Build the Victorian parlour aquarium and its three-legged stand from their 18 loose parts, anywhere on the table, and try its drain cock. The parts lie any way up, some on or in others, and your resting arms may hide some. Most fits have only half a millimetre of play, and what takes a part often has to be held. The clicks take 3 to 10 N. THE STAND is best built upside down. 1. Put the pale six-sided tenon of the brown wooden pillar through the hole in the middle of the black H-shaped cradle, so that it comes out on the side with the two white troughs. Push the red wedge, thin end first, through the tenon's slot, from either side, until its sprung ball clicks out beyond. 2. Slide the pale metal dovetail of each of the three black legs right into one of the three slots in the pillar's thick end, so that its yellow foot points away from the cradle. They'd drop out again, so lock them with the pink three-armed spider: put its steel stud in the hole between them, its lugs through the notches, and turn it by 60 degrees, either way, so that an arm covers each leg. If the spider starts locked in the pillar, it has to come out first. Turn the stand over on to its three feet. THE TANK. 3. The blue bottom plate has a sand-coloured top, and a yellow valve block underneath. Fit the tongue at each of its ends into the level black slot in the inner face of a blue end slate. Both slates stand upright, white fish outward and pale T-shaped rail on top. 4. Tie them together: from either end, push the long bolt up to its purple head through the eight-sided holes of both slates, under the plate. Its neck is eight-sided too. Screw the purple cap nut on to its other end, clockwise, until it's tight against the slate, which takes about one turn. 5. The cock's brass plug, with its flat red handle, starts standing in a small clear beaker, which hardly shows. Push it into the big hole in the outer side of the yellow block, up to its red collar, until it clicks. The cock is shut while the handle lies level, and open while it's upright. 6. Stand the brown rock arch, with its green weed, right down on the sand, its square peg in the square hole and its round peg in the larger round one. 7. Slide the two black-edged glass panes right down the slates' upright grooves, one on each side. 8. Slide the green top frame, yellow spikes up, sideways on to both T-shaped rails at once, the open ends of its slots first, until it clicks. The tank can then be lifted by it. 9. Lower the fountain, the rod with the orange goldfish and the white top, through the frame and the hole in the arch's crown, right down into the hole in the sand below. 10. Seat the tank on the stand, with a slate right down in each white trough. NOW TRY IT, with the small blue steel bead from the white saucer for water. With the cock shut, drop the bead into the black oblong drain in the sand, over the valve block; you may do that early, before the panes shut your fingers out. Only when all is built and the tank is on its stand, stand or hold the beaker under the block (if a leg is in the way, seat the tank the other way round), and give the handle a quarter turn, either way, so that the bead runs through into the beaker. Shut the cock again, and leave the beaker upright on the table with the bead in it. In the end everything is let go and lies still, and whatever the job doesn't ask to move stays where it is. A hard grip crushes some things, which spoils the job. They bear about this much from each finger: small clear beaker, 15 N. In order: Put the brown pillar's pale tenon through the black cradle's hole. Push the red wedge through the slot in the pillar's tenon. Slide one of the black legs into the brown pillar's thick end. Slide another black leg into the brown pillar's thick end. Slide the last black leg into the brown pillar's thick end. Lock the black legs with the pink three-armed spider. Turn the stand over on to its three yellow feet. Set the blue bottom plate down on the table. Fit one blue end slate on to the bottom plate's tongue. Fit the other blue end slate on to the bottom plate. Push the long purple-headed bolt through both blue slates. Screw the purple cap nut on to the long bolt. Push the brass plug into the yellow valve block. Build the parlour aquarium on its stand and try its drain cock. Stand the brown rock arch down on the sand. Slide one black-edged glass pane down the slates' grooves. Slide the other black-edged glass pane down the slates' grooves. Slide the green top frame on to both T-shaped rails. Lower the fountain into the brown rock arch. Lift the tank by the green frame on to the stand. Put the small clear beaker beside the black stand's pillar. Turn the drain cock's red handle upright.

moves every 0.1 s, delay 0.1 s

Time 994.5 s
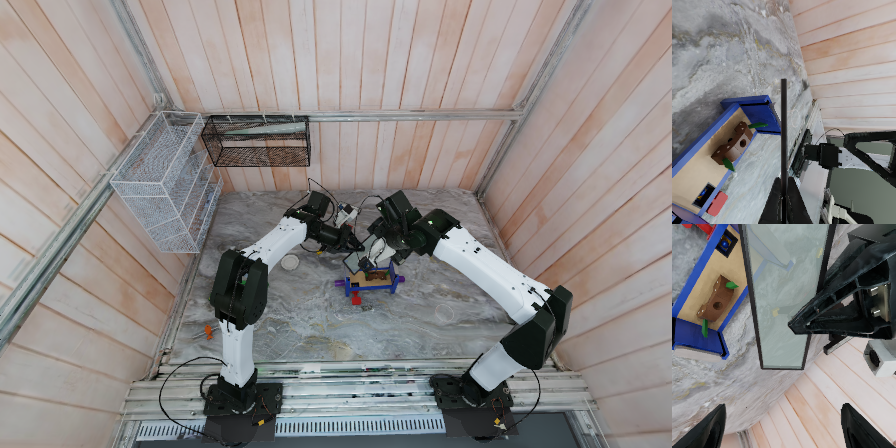C551 R533661369480584551435450557080 L521673370588545488540414469004

hold
R505504487497504500500 L501499499504502502497
R510507473495507501500 L503498497509504503497
R515511460494509502500 L504497495513506505497
R514511468494507501500 L504497496511504505497
R515513469494509500500 L504495497513504506497
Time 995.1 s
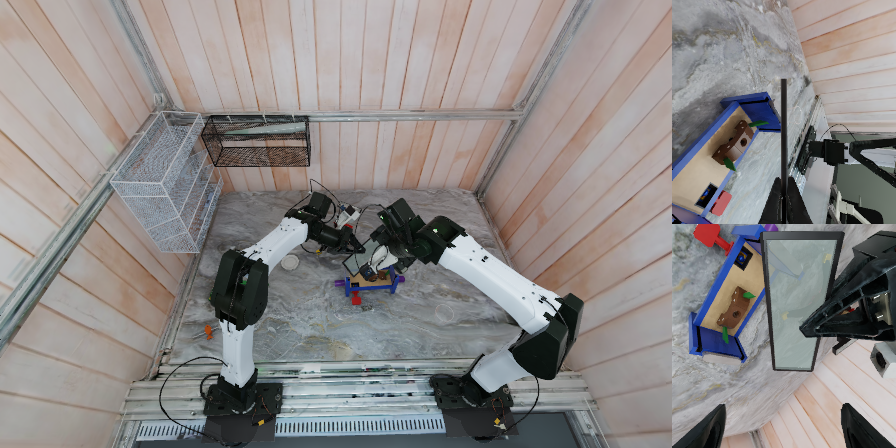C551 R535661359481585549439450562080 L522674368587547486539417461004

R515516469494510500500 L503494499515504507497
R518523459492511499500 L503494499517505508497
R515517469494509499500 L502494501514504507497
R516514470495510499500 L502495500514504507497
